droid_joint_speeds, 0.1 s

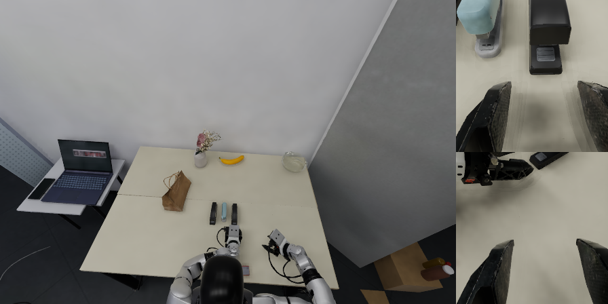R joints -13 -90 23 -10 64 11 39, 268 -194 93, 46 63 -63, 81 -59 0, 46. L joints -50 7 -60 10 -68 15 73, 340 -38 26, 84 0 -54, -1 -100 -1, 49. Camera -59 -4 1057, 68 2 -74, 5 -100 2

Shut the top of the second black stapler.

[0.00, 0.00, 0.00, 0.00, 0.00, 0.00, 0.00, 0.44, 0.02, 0.04, 0.00, -0.24, -0.06, 0.08, 0.17, 0.39]
